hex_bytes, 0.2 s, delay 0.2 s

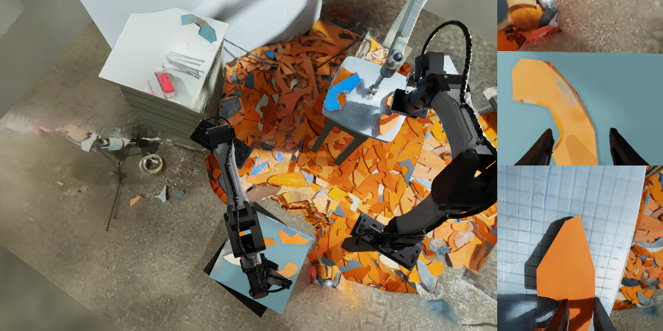R 467 873 435, 7 97 23, 96 0 -27, 24. L 99 1314 -81, 48 85 -21, -41 0 -91, 55. Camera 1420, 0 96 28, 100 0 0

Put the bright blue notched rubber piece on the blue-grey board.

7457CC7BB8178387A6FFF7F776172F8467DF796677
